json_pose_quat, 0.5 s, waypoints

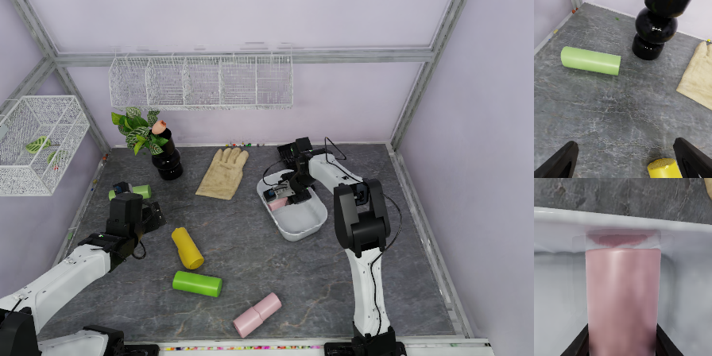R 458 -126 49, 12 39 -91, 86 42 29, 38. L 348 291 134, 76 19 -62, 33 -94 12, 88. Camera -126 -67 871, 63 0 -77, -1 -100 -1
{"right": {"position": [0.458, -0.126, 0.049], "rotation": [0.049, -0.499, -0.841, -0.204], "gripper": 0.038}, "left": {"position": [0.348, 0.291, 0.134], "rotation": [0.020, -0.882, -0.176, -0.437], "gripper": 0.088}}

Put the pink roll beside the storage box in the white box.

{"right": {"position": [0.482, -0.111, 0.015], "rotation": [0.055, -0.498, -0.842, -0.201], "gripper": 0.052}, "left": {"position": [0.308, 0.231, 0.128], "rotation": [0.025, -0.934, -0.245, -0.260], "gripper": 0.085}}
